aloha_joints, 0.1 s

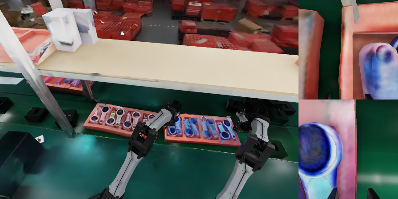R joints -32 146 132 -56 -13 -31, 507 -506 47, 41 1 -91, 2 -100 0, 33. L joints -30 142 125 -54 -12 -30, 502 -20 44, 38 2 -92, 3 -100 -1, 38. Camera -96 68 871, 70 4 -71, 9 -99 3
[-0.528, 2.477, 2.186, -0.944, -0.211, -0.520, 0.40, -0.566, 2.543, 2.305, -0.970, -0.231, -0.548, 0.35]

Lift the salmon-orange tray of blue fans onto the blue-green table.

[-0.528, 2.477, 2.186, -0.944, -0.211, -0.520, 0.39, -0.565, 2.545, 2.302, -0.966, -0.231, -0.546, 0.35]
